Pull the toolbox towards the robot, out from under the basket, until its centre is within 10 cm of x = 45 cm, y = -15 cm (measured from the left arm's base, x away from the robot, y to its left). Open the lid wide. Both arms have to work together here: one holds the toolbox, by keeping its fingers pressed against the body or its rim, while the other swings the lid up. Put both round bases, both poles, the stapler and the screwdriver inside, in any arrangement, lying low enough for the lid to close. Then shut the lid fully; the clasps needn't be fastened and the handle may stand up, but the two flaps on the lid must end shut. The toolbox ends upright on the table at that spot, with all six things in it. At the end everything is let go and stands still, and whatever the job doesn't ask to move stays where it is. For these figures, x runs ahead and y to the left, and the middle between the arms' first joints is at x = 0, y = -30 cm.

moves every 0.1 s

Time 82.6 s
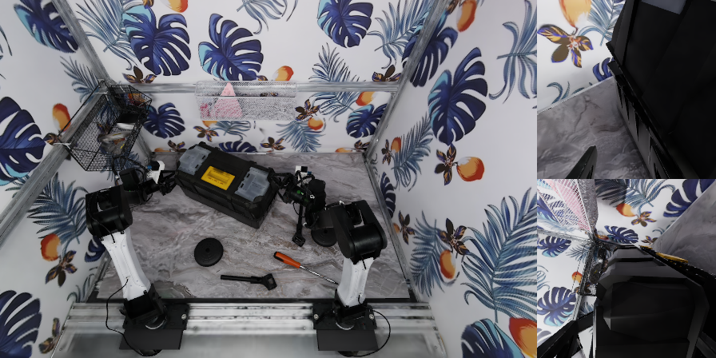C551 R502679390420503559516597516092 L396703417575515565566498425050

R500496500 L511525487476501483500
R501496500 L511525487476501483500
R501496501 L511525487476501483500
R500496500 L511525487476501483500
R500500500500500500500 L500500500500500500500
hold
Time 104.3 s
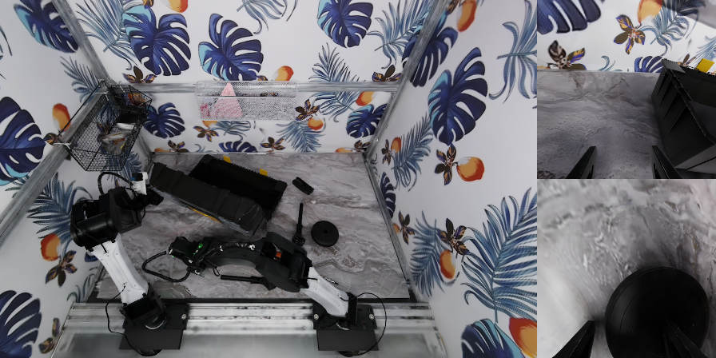C551 R436719328472590533533476591061 L383704405544518588588474461050

R503516499498500496494
R505517497497500495490
R508517494497500495493
R514519492496500493476
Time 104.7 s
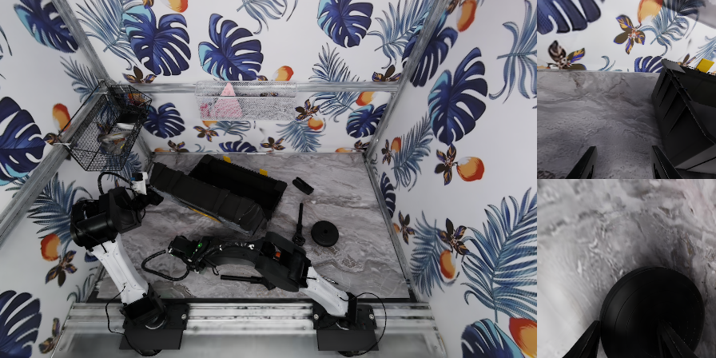C551 R435719330472589535534475591052 L383704405544518588588474461050

R517520490495499492478
R512510492495499493479
R507500493496499494480
R508501493496500495480
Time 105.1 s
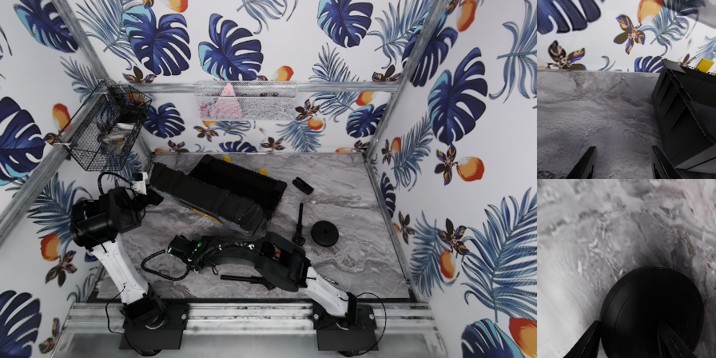C551 R435718330472590534534475591051 L383704405544518588588474461050

R508502493496500495490
R508502494497500496490
R508502494497500496490
R507503495497500496490
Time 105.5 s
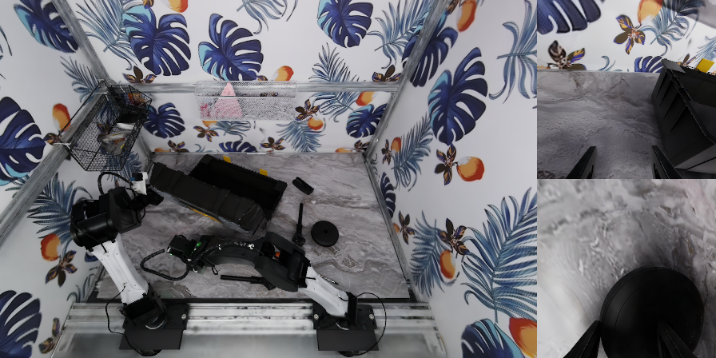C551 R435718329473590534533476591051 L383704405544518588588474461050

R507503494497500496490
R507503495497500496490
R507503495498500496490
R507503495498500497490
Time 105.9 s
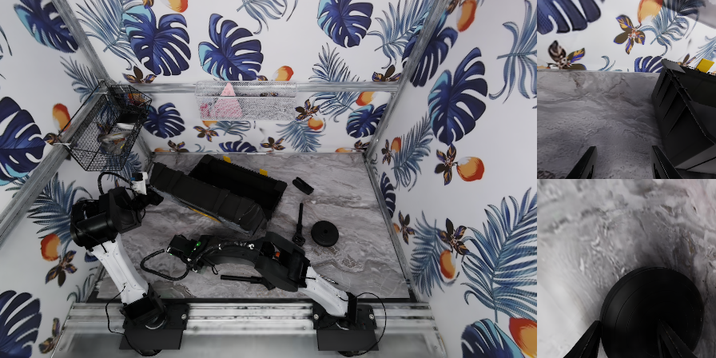C551 R435718329474591533533476591051 L383704405544518588588474461050

R507503495498500497490
R507503496498500497490
R507503495498500497490
R507503495498500497490
R514491492496500493490
R522479488495500489490
R515450485493500492490
R503423486494500499490
